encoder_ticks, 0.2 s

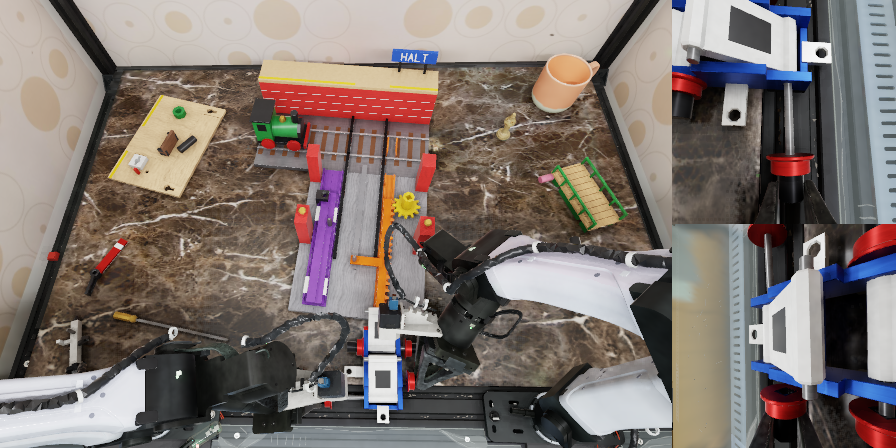R joints 38 92 37 -52 -44 -48, 56 -110 38, -62 43 -66, 73 -2 -69, 16. L joints -77 59 16 -12 10 6, 25 60 29, -5 -58 -81, -100 -3 8, 17. Camera -3 5 702, 43 3 -90, 1 -100 -3
2485,3098,2472,1454,1542,1504,16,1168,2723,2229,1916,2157,2121,17

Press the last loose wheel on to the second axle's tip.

2500,3112,2449,1450,1513,1505,0,1168,2723,2229,1916,2157,2121,0
